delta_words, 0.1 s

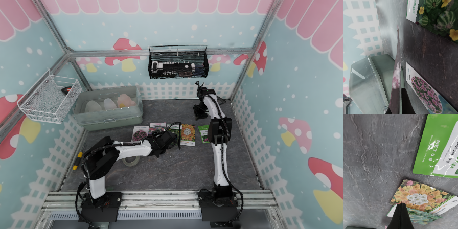R 179 809 605, -17 99 1, 25 6 -97, 0. L -93 788 475, -20 50 84, 2 86 -51, 4. Camera 889, 0 78 62, 100 0 0

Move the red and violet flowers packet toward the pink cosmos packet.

R right 8 up 36 away 2 tipaway 4 ccw 1 tipleft 1 L left 7 down 22 near 1 tipnear 2 tipleft 2 close 4
